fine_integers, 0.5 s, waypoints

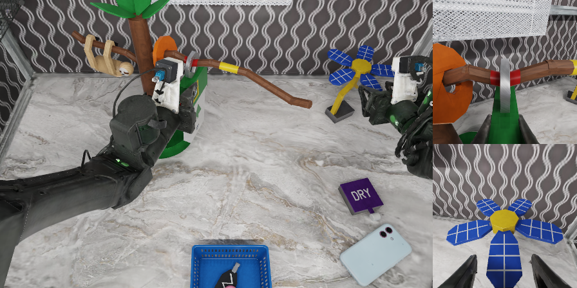R 528 -359 180, 96 17 -24, 18 -98 0, 61. L 474 61 237, 93 -37 -5, -37 -93 -1, 27. Camera 0 4 714, 57 0 -82, 0 -100 1
52822,-35902,17990,-23801,-2168,-18648,6141,47399,6070,23693,20643,-4048,19757,2705

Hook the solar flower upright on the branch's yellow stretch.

54279,-35600,17157,-23799,-2085,-18656,6232,47399,6070,23693,20642,-4048,19757,0
